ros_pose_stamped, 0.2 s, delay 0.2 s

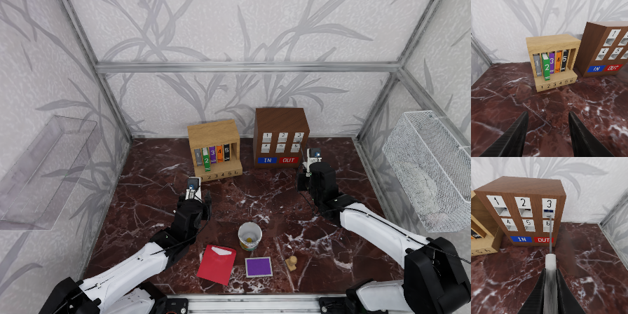R 405 -201 187, 90 -2 -44, 1 -100 5, 16. L 318 178 172, 94 -8 -35, -8 -100 0, 57. Camera -119 59 889, 64 0 -77, -1 -100 0
right_pose: {position: {x: 0.4051, y: -0.2005, z: 0.1871}, orientation: {x: 0.849, y: 0.016, z: 0.528, w: 0.020}}
right_gripper: {position: 0.0155}
left_pose: {position: {x: 0.3176, y: 0.1778, z: 0.1717}, orientation: {x: 0.819, y: -0.035, z: 0.572, w: 0.022}}
left_gripper: {position: 0.0567}

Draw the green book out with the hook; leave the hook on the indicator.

right_pose: {position: {x: 0.4194, y: -0.2000, z: 0.1836}, orientation: {x: 0.849, y: 0.017, z: 0.528, w: 0.014}}
right_gripper: {position: 0.0003}
left_pose: {position: {x: 0.3174, y: 0.1780, z: 0.1715}, orientation: {x: 0.819, y: -0.034, z: 0.572, w: 0.022}}
left_gripper: {position: 0.0569}
